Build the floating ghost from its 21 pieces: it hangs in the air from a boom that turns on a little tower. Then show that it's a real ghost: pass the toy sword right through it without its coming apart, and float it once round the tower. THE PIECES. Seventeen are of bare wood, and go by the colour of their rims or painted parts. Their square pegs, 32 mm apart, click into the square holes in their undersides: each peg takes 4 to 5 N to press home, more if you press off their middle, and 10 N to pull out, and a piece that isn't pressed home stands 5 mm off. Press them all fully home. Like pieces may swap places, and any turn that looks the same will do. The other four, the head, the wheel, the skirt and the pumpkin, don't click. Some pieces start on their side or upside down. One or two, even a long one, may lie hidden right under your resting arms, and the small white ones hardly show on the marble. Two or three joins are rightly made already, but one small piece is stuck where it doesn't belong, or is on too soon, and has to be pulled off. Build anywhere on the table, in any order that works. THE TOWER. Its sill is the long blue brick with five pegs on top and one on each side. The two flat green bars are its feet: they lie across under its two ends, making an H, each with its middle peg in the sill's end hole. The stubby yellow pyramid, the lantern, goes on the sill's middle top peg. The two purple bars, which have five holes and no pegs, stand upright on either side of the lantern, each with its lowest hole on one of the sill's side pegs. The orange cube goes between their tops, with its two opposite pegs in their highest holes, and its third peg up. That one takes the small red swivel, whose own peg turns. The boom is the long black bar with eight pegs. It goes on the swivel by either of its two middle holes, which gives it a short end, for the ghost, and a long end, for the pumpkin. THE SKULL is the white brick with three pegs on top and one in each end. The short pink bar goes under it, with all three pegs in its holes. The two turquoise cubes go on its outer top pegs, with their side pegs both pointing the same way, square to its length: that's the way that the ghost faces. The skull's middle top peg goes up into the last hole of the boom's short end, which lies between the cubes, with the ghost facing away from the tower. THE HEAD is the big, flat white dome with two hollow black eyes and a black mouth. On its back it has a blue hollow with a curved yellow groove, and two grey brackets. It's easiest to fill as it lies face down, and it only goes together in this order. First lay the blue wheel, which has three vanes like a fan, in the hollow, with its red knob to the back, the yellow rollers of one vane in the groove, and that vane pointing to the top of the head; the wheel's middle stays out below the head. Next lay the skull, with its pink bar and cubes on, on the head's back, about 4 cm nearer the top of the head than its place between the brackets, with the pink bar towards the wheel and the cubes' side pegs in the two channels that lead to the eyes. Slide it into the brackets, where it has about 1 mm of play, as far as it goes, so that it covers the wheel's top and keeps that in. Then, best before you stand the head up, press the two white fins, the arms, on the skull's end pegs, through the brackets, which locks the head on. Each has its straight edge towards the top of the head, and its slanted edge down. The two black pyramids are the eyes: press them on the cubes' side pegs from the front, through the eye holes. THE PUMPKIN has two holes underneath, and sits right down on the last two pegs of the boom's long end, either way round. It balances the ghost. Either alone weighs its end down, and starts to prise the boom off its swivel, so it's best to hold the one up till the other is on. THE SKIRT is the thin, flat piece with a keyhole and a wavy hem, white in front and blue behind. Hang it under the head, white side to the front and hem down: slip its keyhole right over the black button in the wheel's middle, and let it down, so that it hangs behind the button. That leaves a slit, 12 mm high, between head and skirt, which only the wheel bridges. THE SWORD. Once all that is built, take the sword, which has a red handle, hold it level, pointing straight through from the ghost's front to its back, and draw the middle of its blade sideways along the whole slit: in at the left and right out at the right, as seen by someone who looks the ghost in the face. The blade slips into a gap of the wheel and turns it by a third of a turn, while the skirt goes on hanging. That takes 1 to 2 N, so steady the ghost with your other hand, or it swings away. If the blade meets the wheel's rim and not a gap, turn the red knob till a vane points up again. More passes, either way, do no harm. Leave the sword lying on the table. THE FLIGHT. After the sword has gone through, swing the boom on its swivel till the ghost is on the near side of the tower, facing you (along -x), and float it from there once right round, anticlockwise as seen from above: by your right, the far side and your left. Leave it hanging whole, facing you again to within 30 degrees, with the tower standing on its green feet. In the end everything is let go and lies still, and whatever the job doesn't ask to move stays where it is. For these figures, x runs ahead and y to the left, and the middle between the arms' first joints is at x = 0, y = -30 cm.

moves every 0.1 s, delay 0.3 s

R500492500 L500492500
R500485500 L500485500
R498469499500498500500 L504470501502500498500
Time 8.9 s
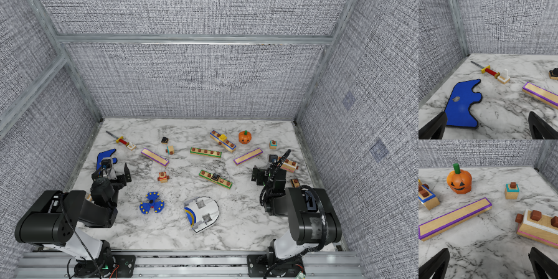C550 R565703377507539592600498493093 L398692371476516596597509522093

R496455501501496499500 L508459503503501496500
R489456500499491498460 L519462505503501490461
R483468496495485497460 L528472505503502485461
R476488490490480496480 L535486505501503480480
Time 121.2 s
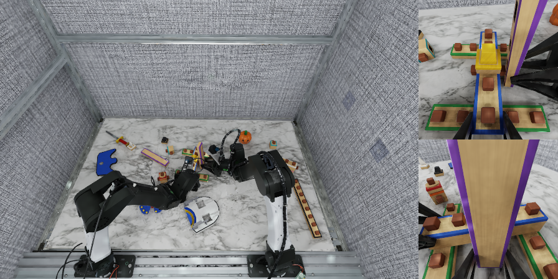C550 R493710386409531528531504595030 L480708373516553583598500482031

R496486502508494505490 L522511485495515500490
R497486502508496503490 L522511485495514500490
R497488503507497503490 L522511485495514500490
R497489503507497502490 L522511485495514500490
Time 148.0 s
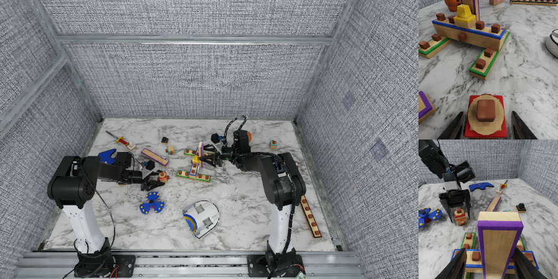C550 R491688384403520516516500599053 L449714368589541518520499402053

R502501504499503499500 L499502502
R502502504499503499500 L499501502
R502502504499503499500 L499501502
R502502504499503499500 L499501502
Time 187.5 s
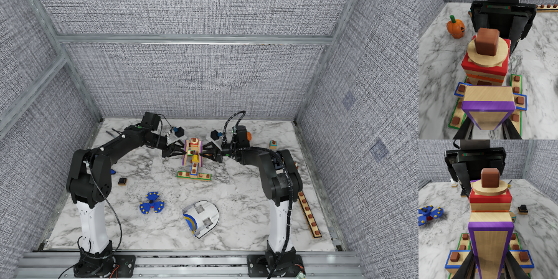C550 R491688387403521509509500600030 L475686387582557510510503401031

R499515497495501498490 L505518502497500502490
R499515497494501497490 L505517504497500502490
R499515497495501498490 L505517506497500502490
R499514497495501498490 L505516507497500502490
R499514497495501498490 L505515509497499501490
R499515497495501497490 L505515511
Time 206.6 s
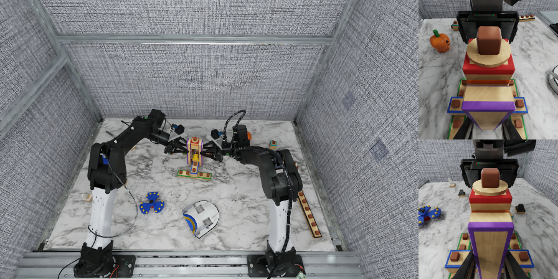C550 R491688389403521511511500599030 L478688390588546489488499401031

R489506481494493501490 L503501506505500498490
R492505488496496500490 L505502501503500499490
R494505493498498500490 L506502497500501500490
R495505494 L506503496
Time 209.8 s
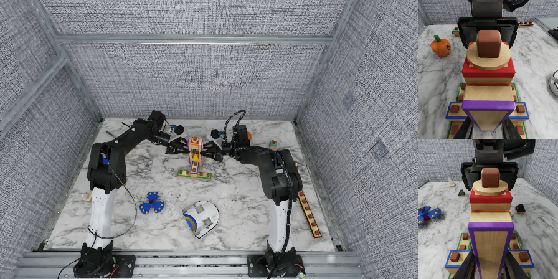C550 R491688389403521511511500599030 L479688390590541489488499401031

R471488482506490503490 L541480471500513488490
R470488481506490503490 L542479470500513488490
R470488481506490503490 L542479470500513488490
R470488481506490503490 L542479471500513488490
R470488481506490503490 L541479471500513488490
R470488481506490503490 L541479471500513488490
R470488481506490503490 L541479471500513488490
R470488481506490503490 L542479470500513488490
R470488481506490503490 L541479471500513488490
R470488481506490503490 L541479471500513488490
R476490485505492503490 L534483476500511490490
R482492488504494502490 L526487481500508492490
R489496493502496501490 L516492489500505496490
R497499498501499500490 L505498496500502499490
R498500498 L504498497500501499515
R499500498500499500490 L503499498500501500515
R499500498 L504499497500501500513
R499500498
R499500498 L493501503
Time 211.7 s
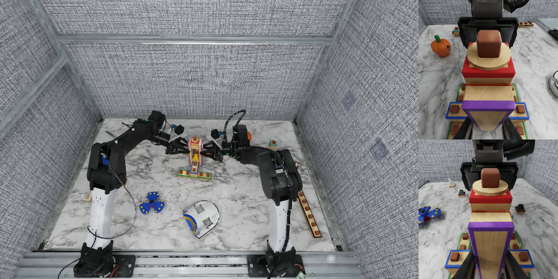C550 R491688389403521511511500599030 L480687390590541488487500401038

R499500498 L491500504
R499500498 L480496505
R499500498 L471492507
R499500498 L471492506498498501500
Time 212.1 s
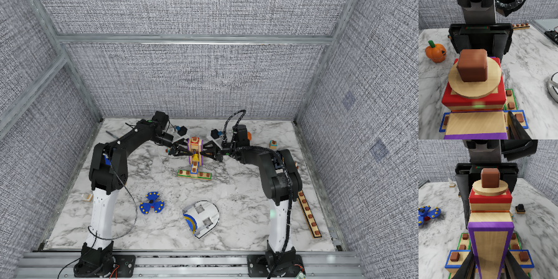C550 R491688389403522511511500599030 L483687388591540486485500401044

R498500500500501500490 L469496505497497502500
R497500501500503500490 L472502501495498502500
R496500502500503501490 L476504500494499503500
R495500503500505501490 L481504500495499502500
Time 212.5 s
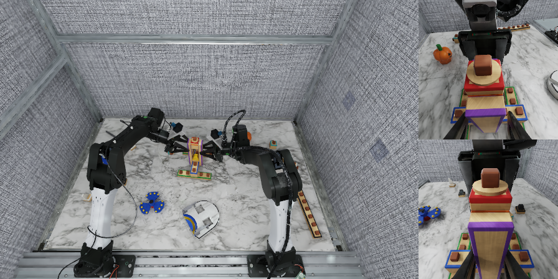C550 R491688389403522511511500599030 L478682390591540488485504401044

R495500505500507501490 L486505499495498502500
R495500505500508501490 L488507498495498502500
R494500506500509501490 L489507499495498502500
R497500505500507501490 L490507499495498502500
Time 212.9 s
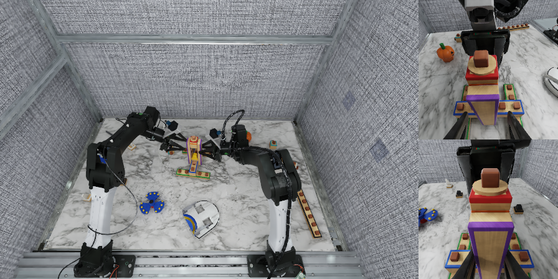C550 R490688390403521513514501599030 L474681391591540488485504401044

R497500505500508500490 L491507498495498502500
R497500506500509500490 L492507497495499502500
R498500505501508500490 L492507497495498502500
R498500505500508500490 L493507497495499502500
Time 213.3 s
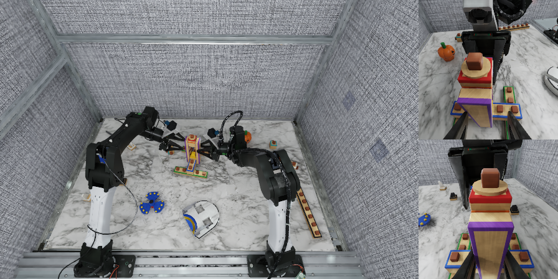C550 R488688391404521519520501598030 L473681392591540488485504401044

R498500505500508500490 L494507496495499502500
R499500504500507500490 L495507495494499502500
R500500503500505500490 L496507495494499502500
R501500502500504500490 L497507494494500502500
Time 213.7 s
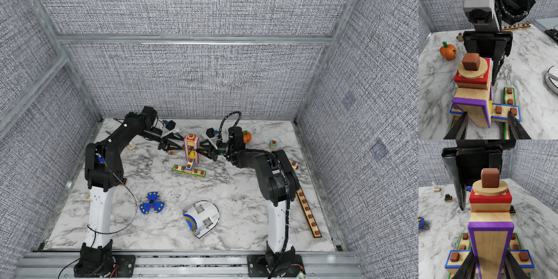C550 R487688393405521524524500597030 L472681392591540489486505401044

R501500502500504500490 L498507494494500502500
R501500501500504500490 L498506494494500502500
R502500501500504500490 L498506494494500502500
R501500501500504500490 L498506494494500502500
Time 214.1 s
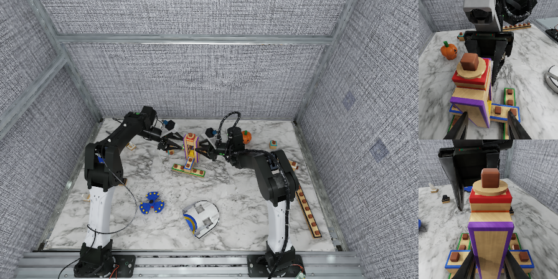C550 R486688393406521526526500596030 L472681393591540490487505401044

R501500501500503500490 L498507494494500502500
R501500501500503500490 L498507494494500502500
R502500501500503500490 L498506495495500502500
R502500501500503500490 L498506495495500502500
R502500501500503500490 L498506495495500502500
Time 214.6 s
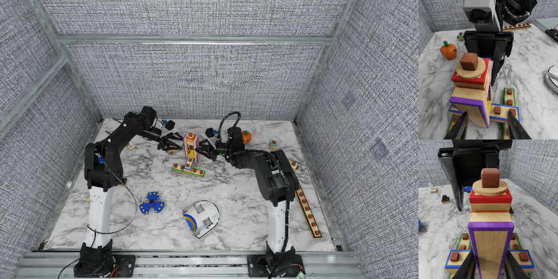C550 R486688393406521526527500596030 L471681392591540490487505401044

R502500501500503500515 L492502499496497502520
R502500501500503500515 L487498504498495501520
R502500501500503500513 L474501511499490501511
R501493498503500501500 L462503517499485502500
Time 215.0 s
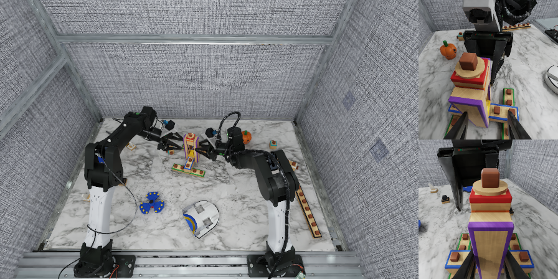C550 R486688393406521526527500596030 L471681392591540489487504401049

R499486498506498502500 L457499519501484502500
R498484497507497503500 L456500522503483502500
R498484497507496503500 L460505521504484503500
R498484497507496503500 L462515518503484503500
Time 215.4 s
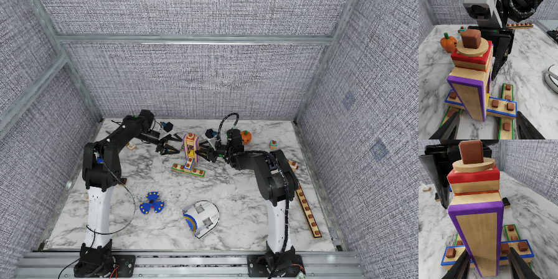C550 R487692395408525531533505594044 L467686393592540493493499400064

R498483497507496503500 L469512516503487504500
R502482496507495503500 L469516517503487504500
R507481495508495503500 L469518519505487505500
R510481493508495503500 L467525517503487505500
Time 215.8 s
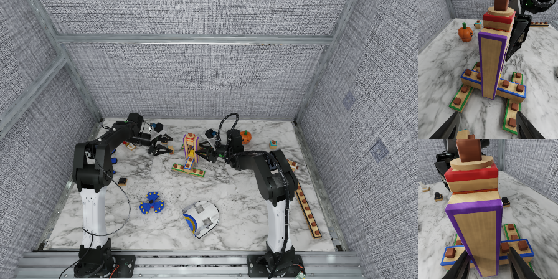C550 R487692395408526531534506594044 L457691397592539504506497400064

R521477489508495502500 L467529518503487505500
R533469488509495501500 L468532519503487505500
R529463489510494501500 L474529515502489506500
R531454490512497499510 L478529512500491506500
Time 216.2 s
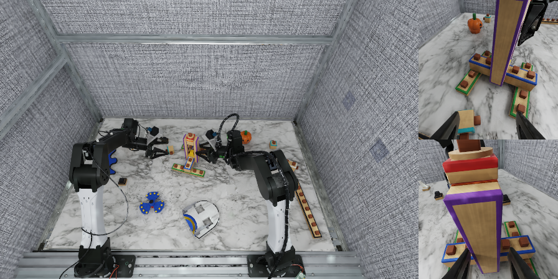C550 R489694394409527531534508594044 L451698400592538512514498401064

R531453489512499496510 L480528511499492506500
R529459487511500495505 L481527509499492505500
R534463490510503492500 L481524507498492505500
R540470493508506488500 L482521506497493505500
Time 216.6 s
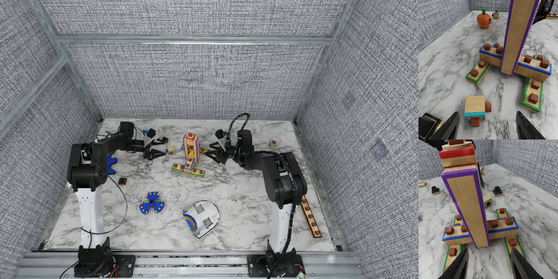C550 R500693393411531534538508592051 L447703403591538518520501402064

R535475494507506489500 L484516506498493505500
R537476494506506487500 L485515505498494505500
R539477494505506485500 L485514505498494505500
R535477495505504486500 L485514504497494505500
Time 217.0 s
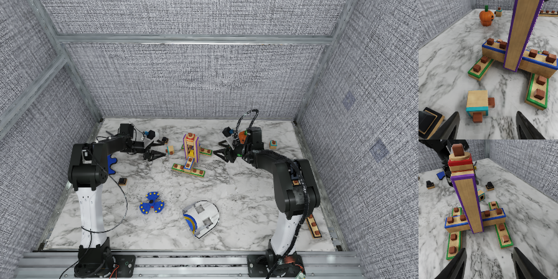C550 R510687392418539541546503589053 L446706403590538520521501402064

R538472498506504485500 L485515504497494505500
R539470499506503484500 L485514504497494505500
R534470499507502486500 L485515504497494506500
R536472498506501485500 L485514504498494506500
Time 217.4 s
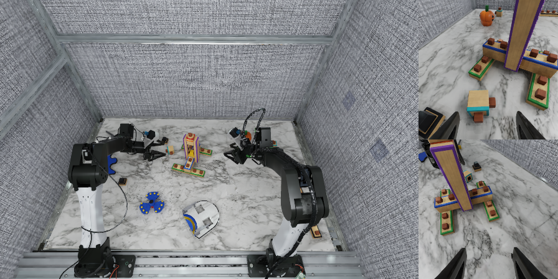C550 R523689390429554546555501584053 L446706404590537520521501402064

R539475497504501484500 L485515504498494505500
R534474499504500486500 L485514504497494505500
R537476499503499485500 L485514504497494505500
R538480498501498483500 L485514503497494505500
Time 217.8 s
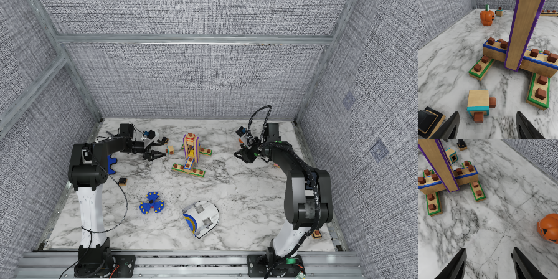C550 R534689389442567547560495580053 L446706404590538520521502402064

R533482498501498485500 L485514503497494505500
R536489498498497485500 L485514503497494505500
R538496497495497485500 L485514503497494505500
R535496498496496487500 L485514503497494505500
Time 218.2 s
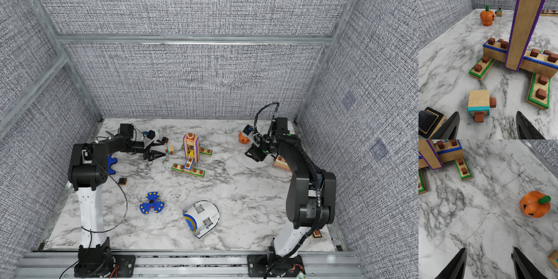C550 R547686389456577546562488578053 L446706404590538521521502402064

R537496498495496486500 L487512503498495505500
R538496497493494486500 L492508503499497503500
R534495499495494488500 L497505502
R536498497493494488500 L499503501
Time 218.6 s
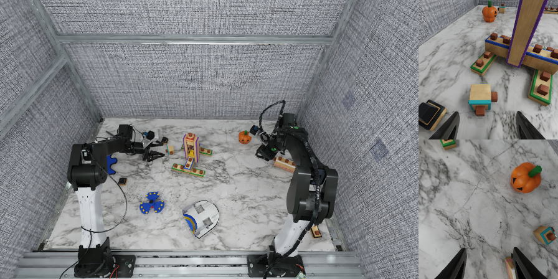C550 R559689388470587538561486578053 L444708404589540522524501403064

R537501494491493488500 L500503501
R533499497492493489500 L500503501
R535502497491492490500 L500503501
R533502495490491491500 L500503501
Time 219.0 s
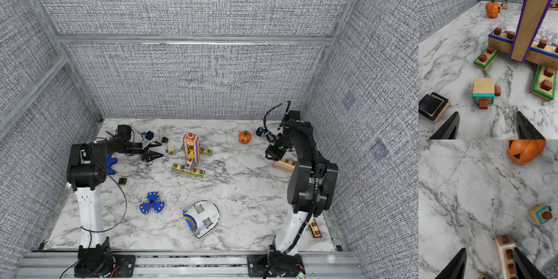C550 R571692388483595527558487580053 L442708404588541524526501403064

R531502497491491493500 L500503501
R521498496494493496500 L500502501
R516497495495493497500
R513495496496493498500
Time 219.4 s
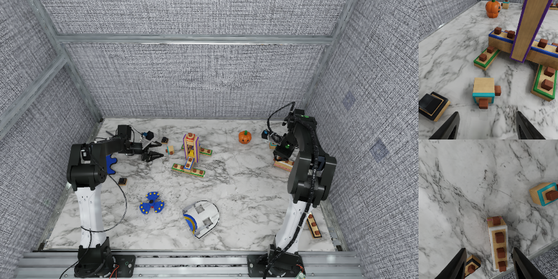C550 R582696388493599515554491584053 L442709404588542524526500403064

R513496499497494499500
R512497499498495499500
R510496499498495500500
R508494500499495501500
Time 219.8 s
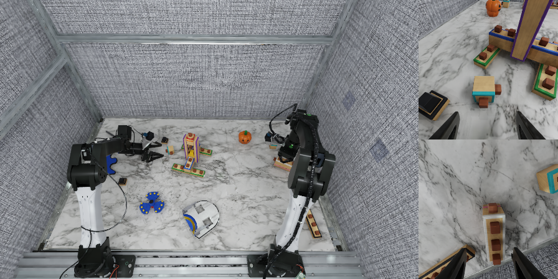C550 R588699387499600506550495586053 L442710404588542524526500403064

R505492501501495501500
R505493500501496502500
R505494499500496502500
R505495500500496502500
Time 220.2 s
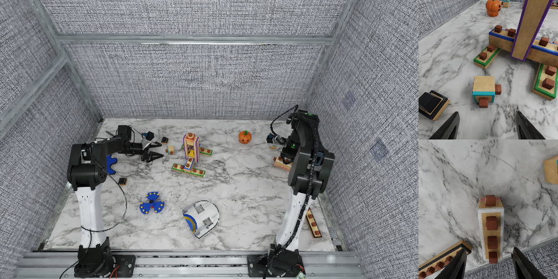C550 R591701386502600501549498587053 L442710404588542524526500403064

R504494501501496502500
R501492501502496502500
R500490501502496503500
R500490502503497503500
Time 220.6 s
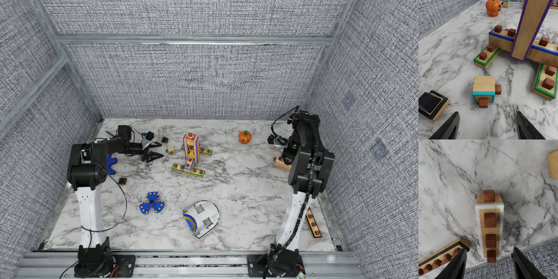C550 R593702386503600499548500588053 L442710404588542524526500403064

R499490502503497503500
R499491502503497503500
R499491502503497503500
R499491502503497503500
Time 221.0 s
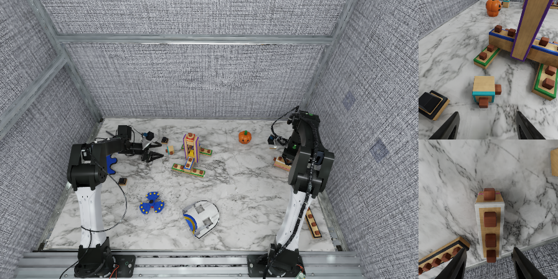C550 R593702386504600498548500588053 L442710404588542524526500403064

R499491502503497503500
R499491502503497503500
R498492502503498503500
R497493501502499503500
R497494501
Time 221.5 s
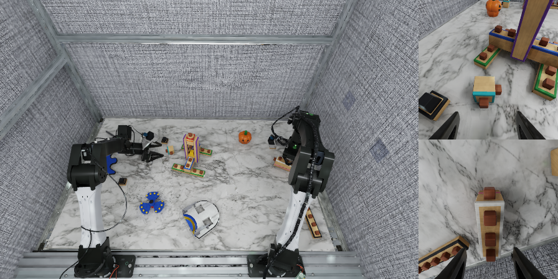C550 R594702386503600499546500589053 L442709405588542524526500403064

R497494501
R498494501
R498495501
R498495501
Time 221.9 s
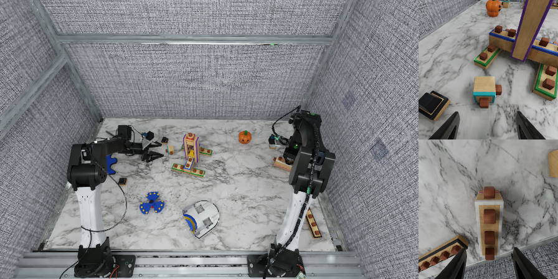C550 R594701386502600499546500589053 L442709405588542524526500403064

R498495501
R497496501
R497496501
R497496501
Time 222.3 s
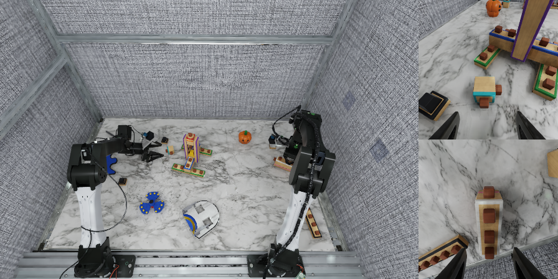C550 R594701386502600499545500589053 L442709405588542524526500403064

R498496501
R497496501
R498496501
R498496501
R498496501
R498502501 L505502501
R498507501 L510504502
R497515502 L515508504
R497520501 L519511503
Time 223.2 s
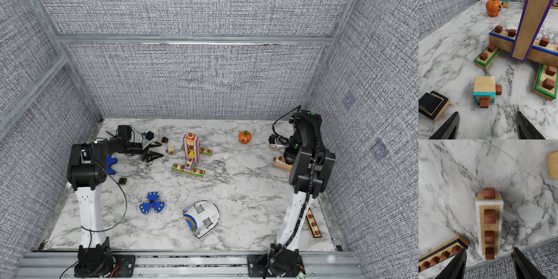C550 R594701386501600499545500589053 L442709405588542524526500403064

R497520502 L518513503
R498517504 L514513502
R498515504 L510513501
R497514503 L508512501
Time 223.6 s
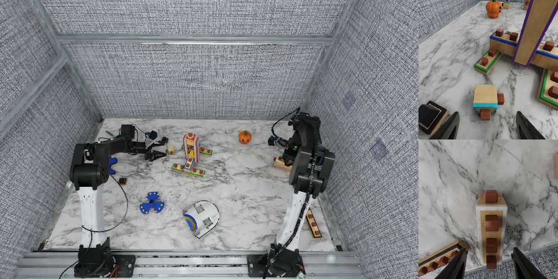C550 R593704386501600499545501589053 L447710406588541524526502403064

R497515502 L507512500
R497512502 L505512499
R497512502 L506512499
R497512501 L508512499
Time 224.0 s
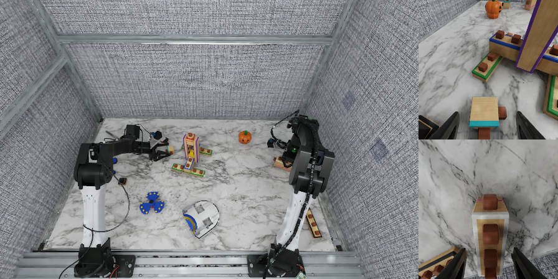C550 R593708386501600500545500589053 L451711408588541524526502403064

R496511500 L506511498
R496510499 L503509498
R496509499 L500507498
R496508499 L500507498
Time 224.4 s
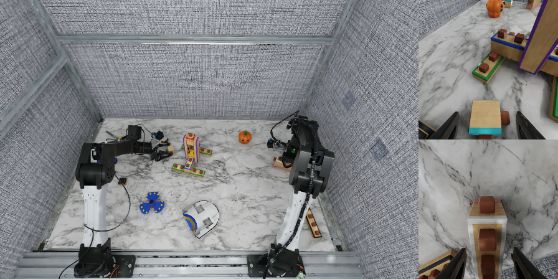C550 R594709387501600501545499589053 L453713408588541524526501404064

R496508499 L500507497
R496508499 L499507497
R496508499 L499507497
R497507499 L499507497
R499504500 L500507497
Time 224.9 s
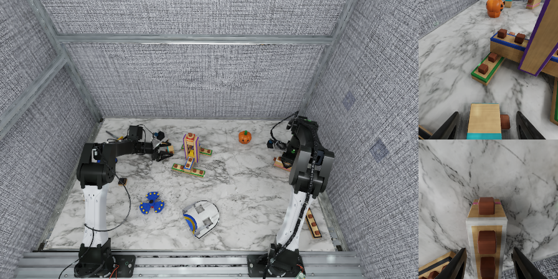C550 R594710387501600501545498589053 L453713408588541524526501404064

R499504500 L500507497
R499503500 L500507497
R498503500 L499507497
R499503499 L499507497
